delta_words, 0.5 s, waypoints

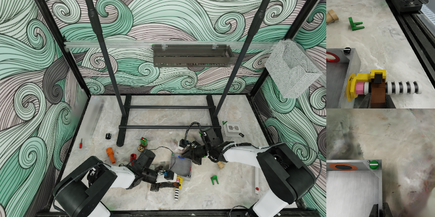R 113 800 337, -70 70 13, 21 2 98, 4. L 49 797 200, 86 48 -16, -18 1 -98, 15. Camera 844, 1 78 63, 100 -1 0

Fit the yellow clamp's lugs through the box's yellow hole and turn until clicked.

R up 1 away 3 tipaway 1 close 4 L right 2 down 2 near 1 tipleft 1 close 15
